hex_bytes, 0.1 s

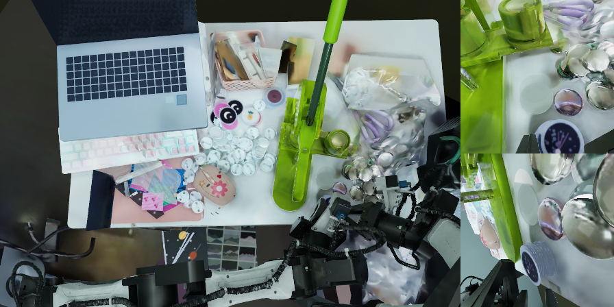R 252 919 102, -75 56 36, 48 83 -29, 15. L 201 913 123, 24 47 85, 93 15 -34, 0. Camera 954, 0 97 25, 100 0 0

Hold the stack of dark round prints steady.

800800800800800800D907FF7FC7FE800800800FFF
